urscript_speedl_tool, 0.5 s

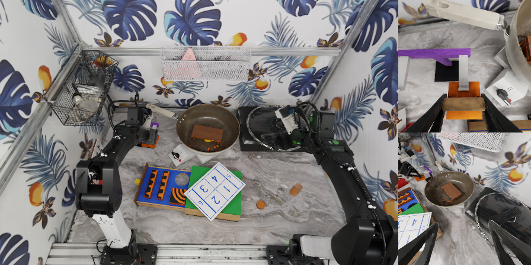R 285 620 503, -55 50 67, 77 0 64, 87. L -223 765 588, 9 81 57, 99 0 -16, 56. Camera 902, 1 78 62, 100 -1 0

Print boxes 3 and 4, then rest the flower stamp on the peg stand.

speedl(in_tool([0.000, 0.000, 0.000, 0.00, 0.00, 0.00]), a=5) # right
rq_move(17) # right
speedl(in_tool([0.035, 0.000, 0.023, -0.02, 0.02, -0.01]), a=5) # left
rq_move(214) # left
